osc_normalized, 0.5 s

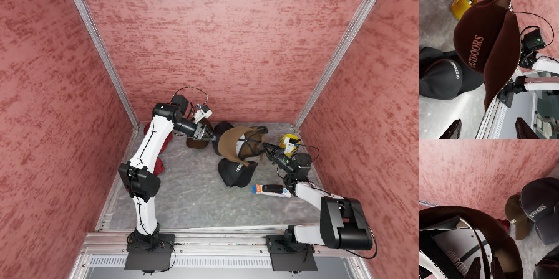R 381 -213 242, 80 60 0, 18 -25 -95, 8. L 343 51 338, -6 -86 -51, -61 -37 70, 50. Camera -117 60 890, 63 -1 -77, 1 -100 1

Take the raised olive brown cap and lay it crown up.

[0.003, -0.005, 0.001, -0.002, 0.003, -0.006, 1.00, -0.009, -0.003, 0.000, 0.006, -0.023, 0.000, -0.12]
